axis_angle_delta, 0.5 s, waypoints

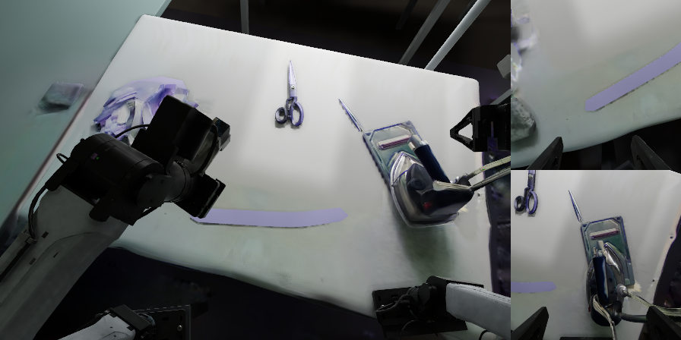R 275 -353 296, 44 2 -90, -1 -100 -3, 95. L 252 142 214, 29 -14 -95, -63 -77 -8, 65. Camera 68 54 701, 39 -3 -92, -9 -100 0

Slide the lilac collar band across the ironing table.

left position: -2.0 -18.5 -8.8; rotation: 0.24 0.21 -0.95 33.4; gripper: 6.4
